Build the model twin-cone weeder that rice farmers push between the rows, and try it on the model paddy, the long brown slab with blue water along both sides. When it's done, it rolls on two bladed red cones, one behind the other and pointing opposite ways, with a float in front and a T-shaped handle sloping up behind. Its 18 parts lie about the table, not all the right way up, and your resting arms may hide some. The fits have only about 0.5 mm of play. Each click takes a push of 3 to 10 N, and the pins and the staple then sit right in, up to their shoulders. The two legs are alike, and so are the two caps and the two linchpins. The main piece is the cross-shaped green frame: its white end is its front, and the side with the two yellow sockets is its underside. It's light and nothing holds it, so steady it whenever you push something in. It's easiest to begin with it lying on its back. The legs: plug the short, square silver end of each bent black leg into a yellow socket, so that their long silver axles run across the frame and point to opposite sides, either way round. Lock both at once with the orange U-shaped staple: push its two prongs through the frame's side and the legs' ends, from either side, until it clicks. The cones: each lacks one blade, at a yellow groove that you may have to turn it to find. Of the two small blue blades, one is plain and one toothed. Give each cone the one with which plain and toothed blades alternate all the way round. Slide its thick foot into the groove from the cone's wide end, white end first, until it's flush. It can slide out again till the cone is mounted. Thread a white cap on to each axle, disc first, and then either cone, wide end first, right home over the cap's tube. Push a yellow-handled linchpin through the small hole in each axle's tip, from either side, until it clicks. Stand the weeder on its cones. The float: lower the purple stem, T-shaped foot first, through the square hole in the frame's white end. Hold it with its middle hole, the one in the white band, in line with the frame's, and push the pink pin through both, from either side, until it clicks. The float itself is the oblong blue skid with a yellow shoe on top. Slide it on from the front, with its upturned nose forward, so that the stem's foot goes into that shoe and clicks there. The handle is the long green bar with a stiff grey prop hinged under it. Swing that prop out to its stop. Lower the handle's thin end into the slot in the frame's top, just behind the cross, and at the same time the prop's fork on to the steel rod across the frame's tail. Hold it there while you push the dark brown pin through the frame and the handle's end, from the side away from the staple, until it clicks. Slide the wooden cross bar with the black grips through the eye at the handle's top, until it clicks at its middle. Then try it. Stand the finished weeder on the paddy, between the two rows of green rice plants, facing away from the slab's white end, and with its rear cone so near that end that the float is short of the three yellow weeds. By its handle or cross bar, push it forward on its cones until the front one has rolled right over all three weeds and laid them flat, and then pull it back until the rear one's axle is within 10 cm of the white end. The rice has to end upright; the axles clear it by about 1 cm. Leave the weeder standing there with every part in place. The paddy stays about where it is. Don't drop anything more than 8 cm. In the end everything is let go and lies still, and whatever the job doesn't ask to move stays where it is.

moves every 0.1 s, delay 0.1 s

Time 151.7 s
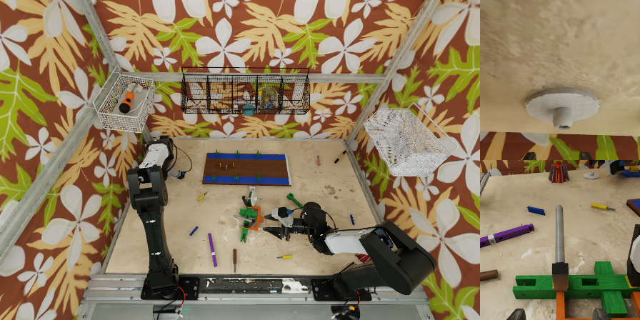C551 R525697329405526518519500598044 L399710384450587493514500401030

L496514498500497500500
L496514498
L496516497
L497514497
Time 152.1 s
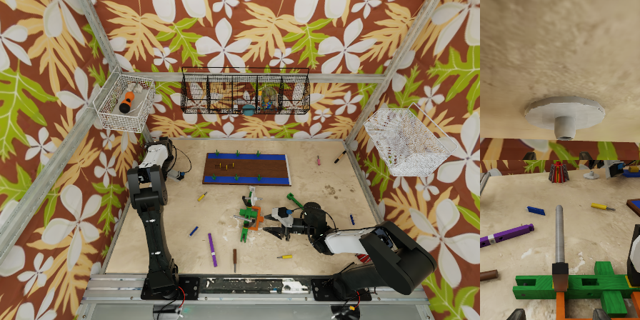C551 R525697329405526518519500598044 L398713385450587493515500401030

L497514497
L497513498
L497512497
L497513497
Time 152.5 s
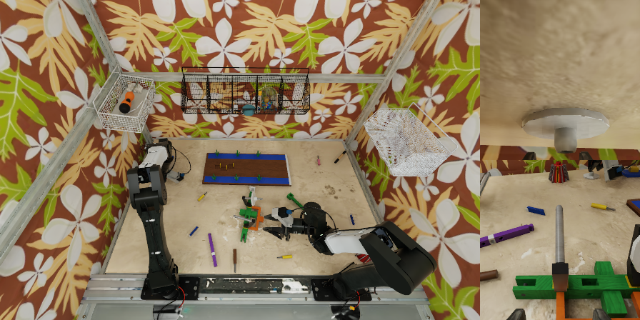C551 R525697329405526518519500598044 L397715384450587493516501401030

L498514497
L499515497
L499516497
L499513498
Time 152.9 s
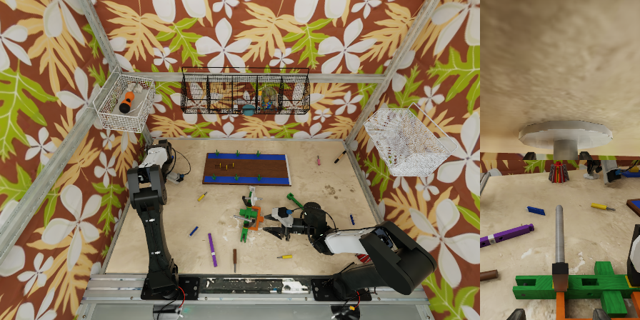C551 R525697329405526518519500598044 L397717384450587492516501401030

L500510498
L500508497
L500508497
L500508496
L500508496
L500508496
L500508496
L500508496
L500508496
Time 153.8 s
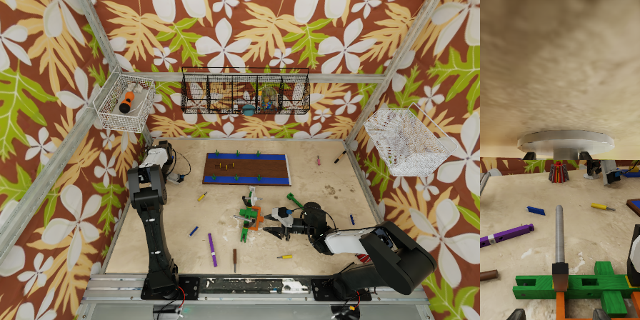C551 R525697329405526518519500598044 L396718384450586492516501401030

L500500500500500500500
hold
L500499500
L500498500
hold
L501498499
L501498497
L501498497
L501498497
L501498498
L501498497
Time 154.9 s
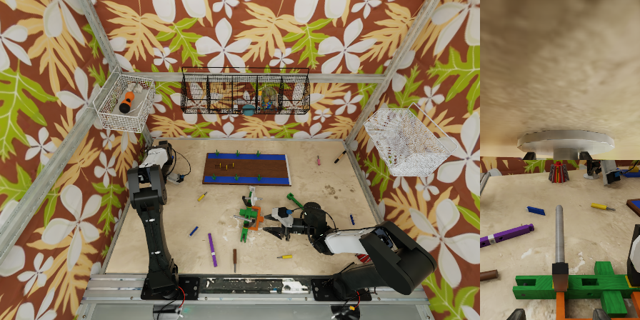C551 R525697329405526518519500598044 L396718384450586493516501401030

L501498497
L501498498
L501499497
L501498497
R490505502 L501498499500500500470
R481510504 L500498501500500500470
R474515507 L501498501501500500486
R469512509 L501498501501500499486
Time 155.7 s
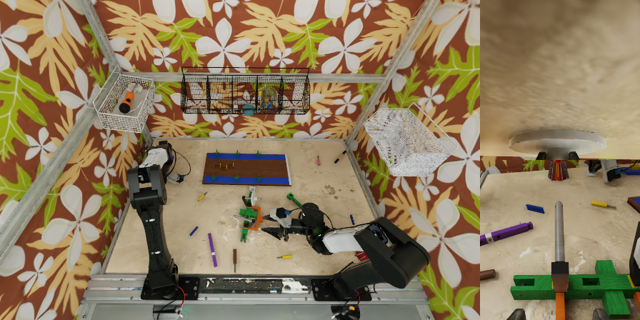C551 R522701328406528517519502598044 L396718384450586493516501401015

R473503512503501502500 L501490501501500499486
R477499511504502503500 L501482501
R484498508503502503500 L506475494501501497490
R488499505 L510468488502501495490
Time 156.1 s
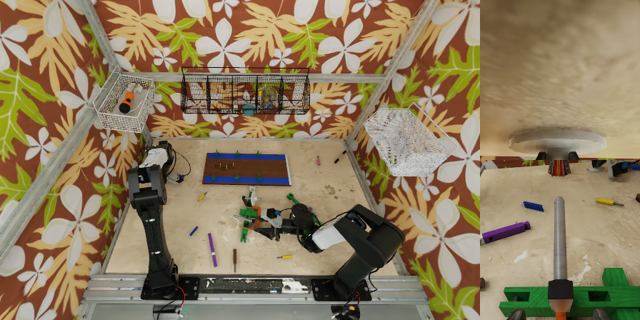C551 R515703330406527518519500598044 L397717384450586492516500401015

R491499504501501501460 L519468478503502492490
R493498504500500501460 L527469470503503489490
R493499503500500501478 L528474472504503488490
R494500502500499501488 L532479476504504486490
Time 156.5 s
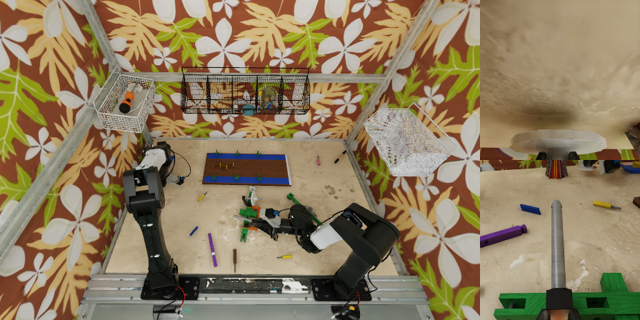C551 R515703331406526520520499598013 L401712374457590491516498401015

R494500502500499501488 L536483477504504485490
R494499502500499501488 L535484479504504485490
R494500502 L539483480505504484490
R494501502 L542482480505504483490
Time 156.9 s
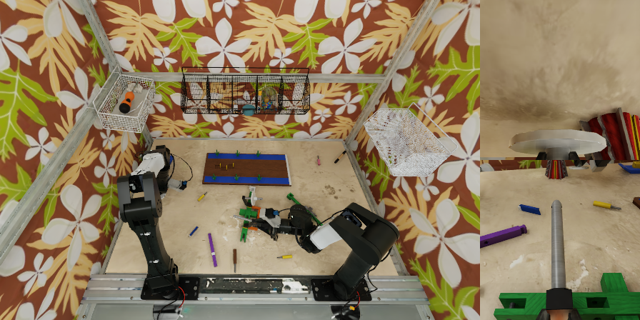C551 R515703331406526520520499598013 L409710366469595492514497401015

R494502502 L539484482504504484490
R494502502 L541483481503504483490
R494502502 L543484478502504482490
R494502502 L539485479501504484490
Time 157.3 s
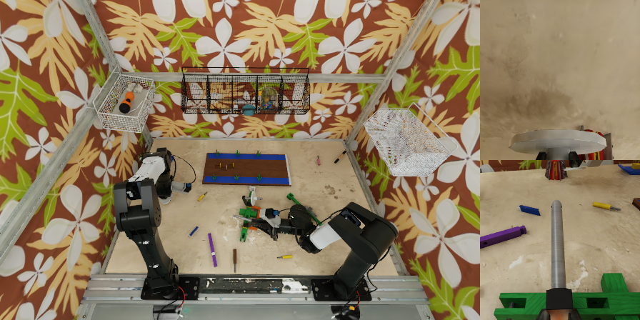C551 R514703331405526520520499598013 L419708360482598495511497401015

R495502501 L542484478501504483490
R495502501 L544483477501504481490
R495502501 L539485479501503483490
R495502501 L542484478500503482490
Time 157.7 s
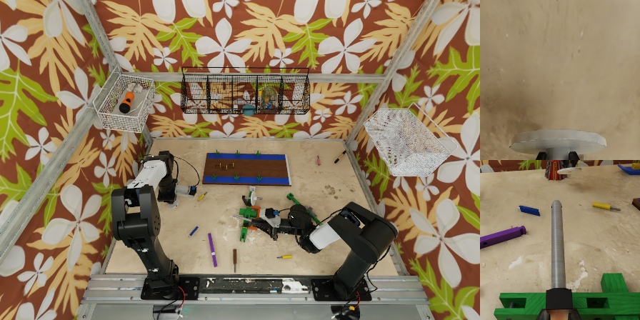C551 R514703331405525520520499598013 L429706353496600494508495400015

R495502501 L545484478499503481490
R495502501 L540485480499503483490
R495502501 L543484479499502482490
R497502499 L545483478498502480490
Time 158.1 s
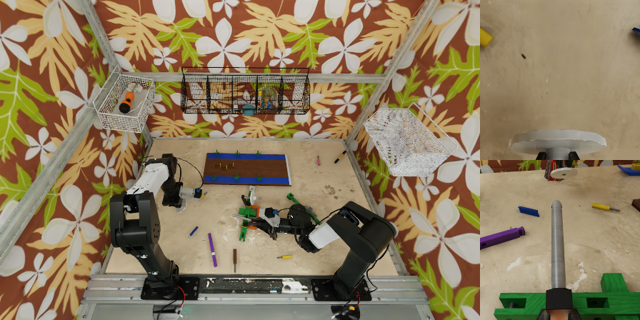C551 R514703332405525520520499598013 L438704349509599493504493400015

R498502498 L540484480498501483490
R499502498 L543483480498501482490
R499501498 L546482479497501480490
R499502498 L539484481497500483490
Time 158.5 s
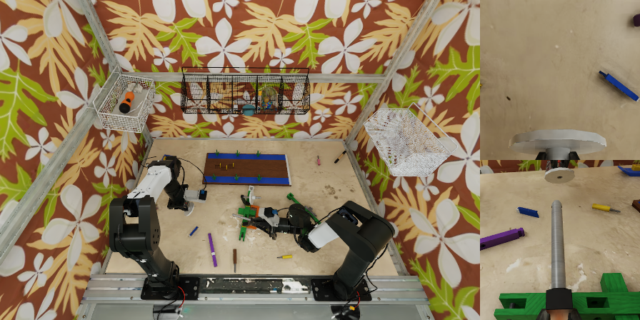C551 R513703332405525520520499598013 L449702344523597490500490401015

R499502498 L542482481497500481490
R499502498 L546481480496500480490
R499502498 L539482483497500483490
R499502498 L543481483496500481490
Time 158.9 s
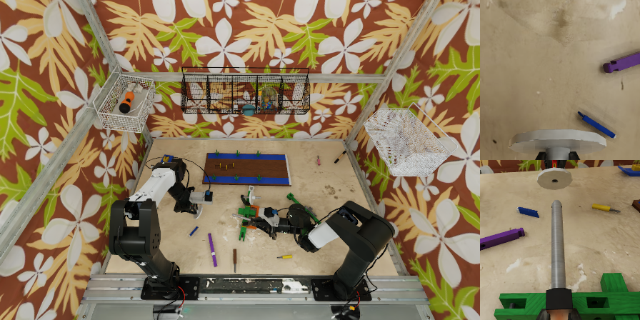C551 R513703332405525520520499598013 L459700340535592486496487401015

R499501498 L545480483495500479490
R499501498 L553478482493500477490
R499502498 L554477484493500476490
R499501498 L542479488494499480490
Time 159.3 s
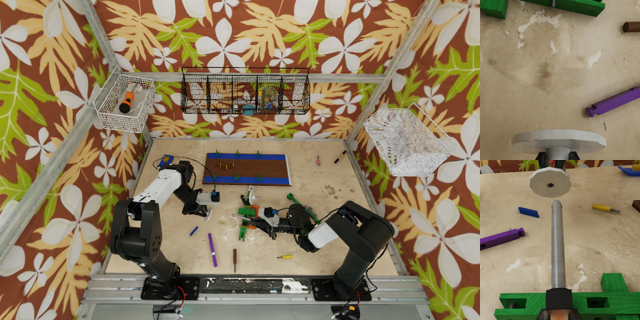C551 R513703332405525520520499598013 L471698337549585481492483402015

R500502498 L537481493494499482490
R500502498 L533484497494499484490
R500502498 L533485499494499485490
R500501498 L530485502496499486490
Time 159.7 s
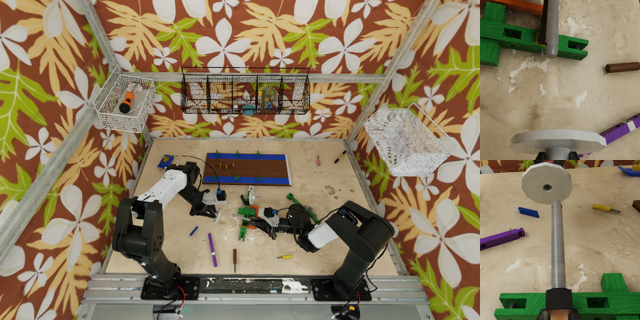C551 R513703332405525519520499598013 L478696335558578476490477403015

R500501498 L525483504498499488490
R500502498 L522484504500499490490
R500501498 L521486503500499492490
R500501498 L520488501500499493490
